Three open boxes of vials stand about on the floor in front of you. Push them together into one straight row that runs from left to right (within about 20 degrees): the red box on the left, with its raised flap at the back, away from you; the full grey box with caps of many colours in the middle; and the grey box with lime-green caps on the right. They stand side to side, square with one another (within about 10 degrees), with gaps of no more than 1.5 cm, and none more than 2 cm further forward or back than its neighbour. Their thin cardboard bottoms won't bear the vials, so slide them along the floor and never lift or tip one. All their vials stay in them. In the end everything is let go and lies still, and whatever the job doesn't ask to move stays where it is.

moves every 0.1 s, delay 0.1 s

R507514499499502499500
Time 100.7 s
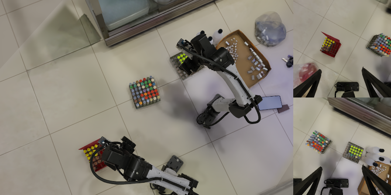C579 R547787352464589527562501579092 L473785248460587528558500581092

R514527499498504499500
R524541497497508498500
R530546496497511498500
R533551494496514497500
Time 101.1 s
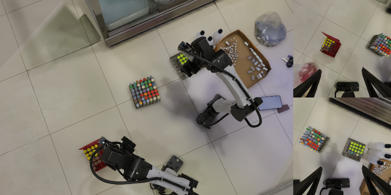C579 R552799351468591525566502575092 L473785248460587528558500581092

R533554496496517496500
R534556497496518495500
R535556497496519495500
R532549498497517496500
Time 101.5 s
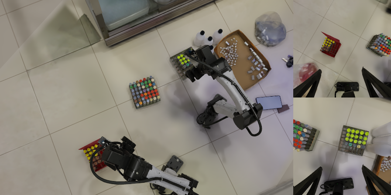C579 R563819349477594523577503564092 L473785248460587528558500581092

R528543498499515497500
R523533499500511498500
R519527499500509498500
R512514501501505499500
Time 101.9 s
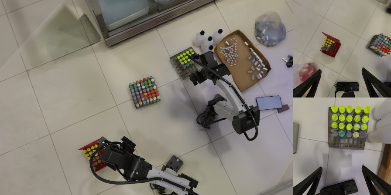C579 R571834348484596523584502553092 L473785248460587528558500581092

R506505502502503499500
R503498503503502500500
R502497503503501500500
R501497503
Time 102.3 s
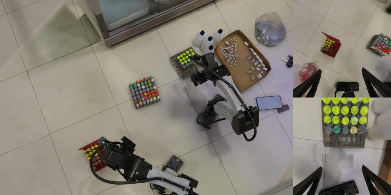C579 R574838348486596522586501550092 L473785248460587528558500581092

R501497503
R501498502
R501498501
hold
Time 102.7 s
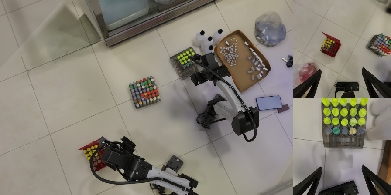C579 R574838348486596524587500550092 L473785248460587528558500581092

hold
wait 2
R500510501
R501519502
R502528500498501500500
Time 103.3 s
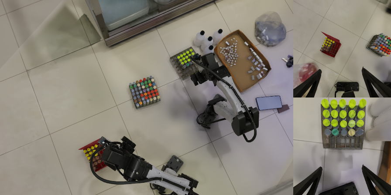C579 R574838349486596526587500550092 L473785248460587528558500581092

R502532499
R501532498
R500530496
R500526496
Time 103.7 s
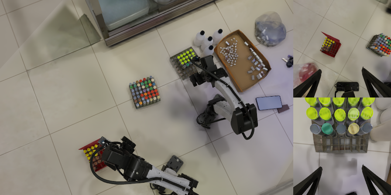C579 R574849350486595527588500548092 L473785248460587528558500581092

R500522496
R499517498
R497513500
R495508505
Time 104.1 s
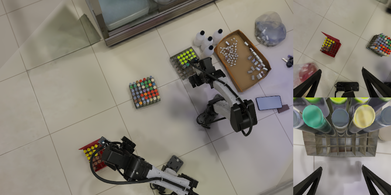C579 R574855350486596526588500548092 L473785248460587528558500581092

R492505508
R490501514
R488496521500497500500
R485490531502494501500
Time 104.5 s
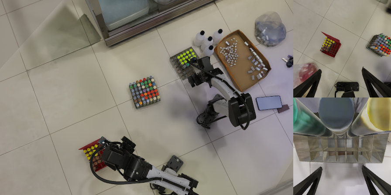C579 R574859352488597522588500548092 L473785248460587528558500581092

R482488537504491501500
R479489543504487501500
R474489549504484502500
R470488556504481503500
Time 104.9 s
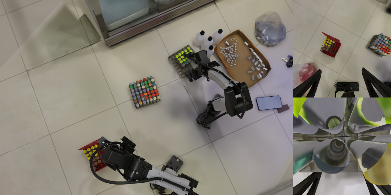C579 R571859360489597520585499553092 L473785248460587528558500581092

R467488558504480504500
R466488553504479505500
R467489547504479505500
R469490538503481505500
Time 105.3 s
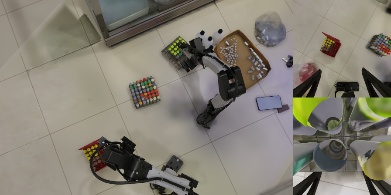C579 R565859374487597519577498564092 L473785248460587528558500581092

R471491532502483505500
R473492526502485505500
R474492523502487505500
R478492516501490505500
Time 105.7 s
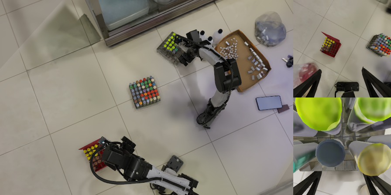C579 R560858383484597518567497574092 L473785248460587528558500581092

R482493511501492505500
R492490502501494505500
R500487494501495505500
R502471491501495505500
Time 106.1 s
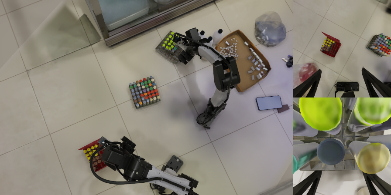C579 R558858385483597518564497577092 L473785248460587528558500581092

R504458489501495504500
R500445495502496504500
R495436503503496504500
R480440494506499505500
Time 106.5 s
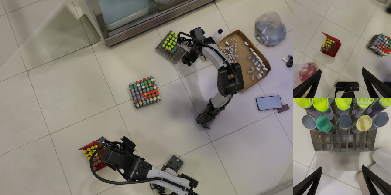C579 R562848379483598512562501578092 L473785248460587528558500581092

R468452478507503506500
R459466458505507505500
R458479446502512503500
R462491440499517502500
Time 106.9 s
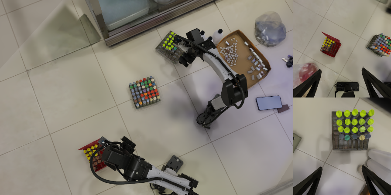C579 R552832372478595520562497578092 L473785248460587528558500581092

R465495441499521502500
R467497442500524502500 L495513492500502500500
R468497443501527502500 L490527484499505499500
R469499445501528502500 L485541475499510499500
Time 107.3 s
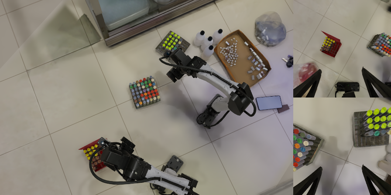C579 R538830350479595523570498571092 L471788246461588527558500582092

R469500447502529503500 L484545472500517500500
R468501448503529504500 L484548472500522501500
R465501450504529504500 L483549474500527501500
R460499452505528506500 L482552475501529500500
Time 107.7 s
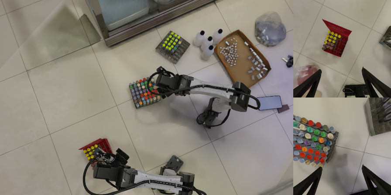C579 R529832331483595527581497559092 L466804235466590527562500578092

R456497452506527509500 L480556474501529500500
R460499456505523509500 L481550477502527502500
R463502461505520508500 L483544480503524503500
R470504470504516507500 L486533486503519503500
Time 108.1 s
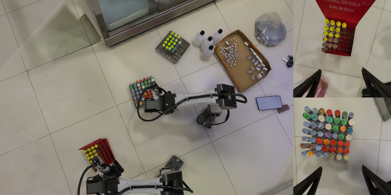C579 R516835312488593534591497540092 L458825221478592533579498561092

R474506475503513506500 L488527489503515503500
R483501486503509505500 L492514496503510503500
R488497493502505504500 L496505500503506503500
R492493498502503503500 L497499503503504503500
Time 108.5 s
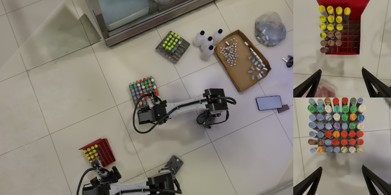C579 R511839304489592537595499530092 L455834216482592536586497551092

R492493498502501503500 L497498503503502503500
R492493498502500502500 L497497503503502503500
R492494498 L497497503504501502500
R494496498 L498497502503501502500
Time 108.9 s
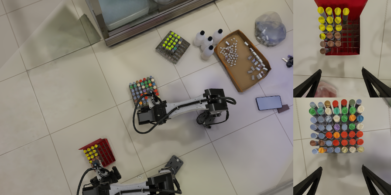C579 R510838304488592537596501528092 L455835216481591537587498549092

R497499499 L498498502
L499499501
hold
hold
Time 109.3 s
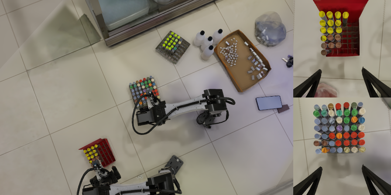C579 R509837304487591539596501528092 L454834217480590539588498548092

hold
hold
L500509499
L500519499
L502528500
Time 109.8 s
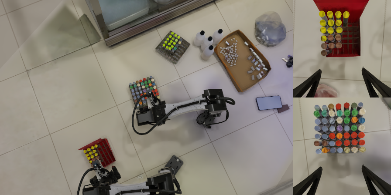C579 R509837304487591539596501528092 L454836217479590539588500548092

L503533500
L504535500500501497500
L504533500500501496500
L503528500500501497500
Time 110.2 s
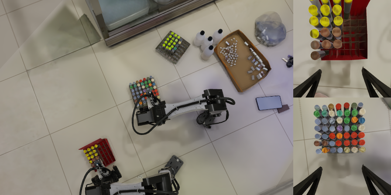C579 R509837304487591539596501528092 L454846217479590539588500548092

L502524500
L502518502
L501514505
L497509511
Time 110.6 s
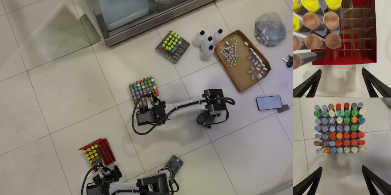C579 R509837304487591539596501528092 L454852217479590539588500547092

L494507516
L492504522500497497500
L491502524500495497500
L489499527500489498500
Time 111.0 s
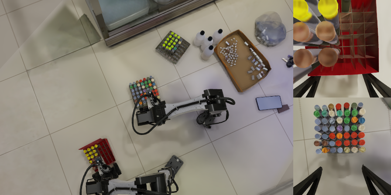C579 R509837304487591539596501528092 L453854221480590539588499547092

L489498532500485498500
L489498539501479498500
L492498541501473497500
L491496538501471497500
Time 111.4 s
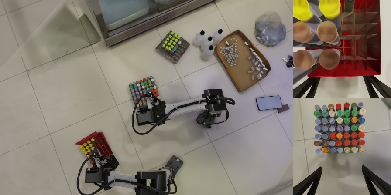C579 R509837304487591539596501528092 L449855231475590536582500557092

L490494533501471497500
L487493525500473499500
L485493520500475500500
L482493516499479501500
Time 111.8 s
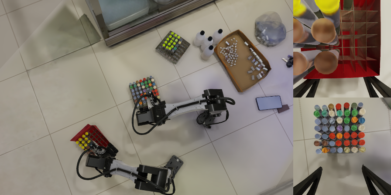C579 R509837304487591539596501528092 L448855243471591531568497573092

L479493514499482501500
L480493509499487502500
L483493505498491503500
L493492497498494503500
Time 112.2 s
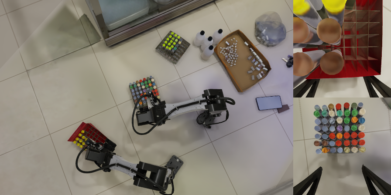C579 R509837304487591539596501528092 L446855248469591527557495582092

L500491492498495504500
L507483488498496504500
L513476485498497503500
L509462487498497503500
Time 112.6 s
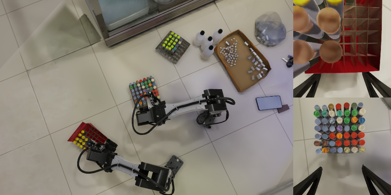C579 R509837304487591539596501528092 L448854247468591527556495582092

L506456489498497503500
R500500499500502500500 L499448493498498504500
R500500498500504500500 L490438496499498507500
R499500498500503501500 L486451498499499508500
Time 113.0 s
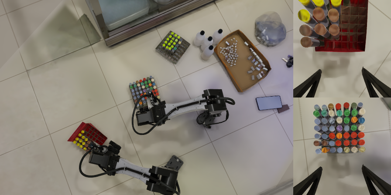C579 R509837304488591539596501528092 L454843244471592526555494584092

R499500499500503501500 L488468498499499507500
L493484497498499504500
L494488497498499503500
L493487497498499504500
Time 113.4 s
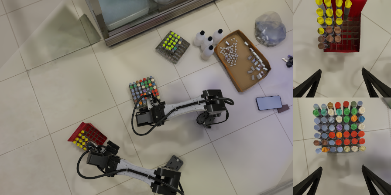C579 R509837303489591539596501527092 L452836244468591526555495584092

L493488497498499504500
L494489497498499504500
L496492497498499503500
L498494498
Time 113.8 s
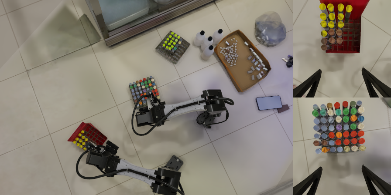C579 R509837303489591539597501526092 L451834244467591525555496584092

L499497499
hold
hold
hold
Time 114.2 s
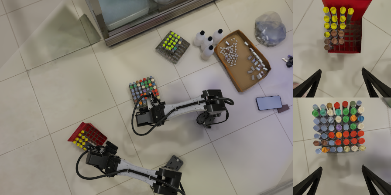C579 R509837303489591539597501525092 L451833243465591524554499584092

hold
R500510500
R500520500
R502532500
R509541502501500497500
R512543503501500495500
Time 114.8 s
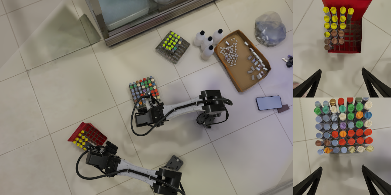C579 R506842303485591538597505525092 L451833243465591524554499584092

R512540504501500495500
R510534507501500496500
R509530511501500496500
R507522518501500496500
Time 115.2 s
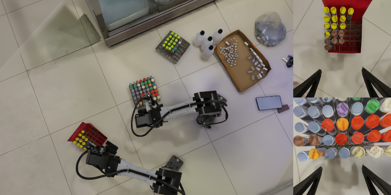C579 R506852303486591538597504526092 L451833243465591524554499584092

R506517524501499496500
R505512529501497496500
R506510530501495495500
R508508532501490495500
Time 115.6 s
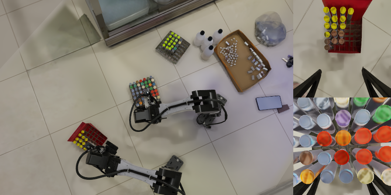C579 R504855308485591538597505526092 L451833243465591524554499584092

R508506542502487495500
R507501551504483496500
R505496554506480497500
R504494549506480498500
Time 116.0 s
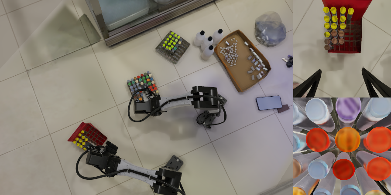C579 R503858314483593533594505534092 L451833243465591524554499584092

R503494543506481497500
R500494533505485498500
R496494527504490499500
R496494519504494500500
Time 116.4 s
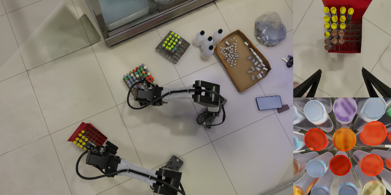C579 R502857326480593531587502550092 L451833243465591524554499584092

R496494515503496501500
R500493506503498502500
R505492499503499502500
R510485492503499502500
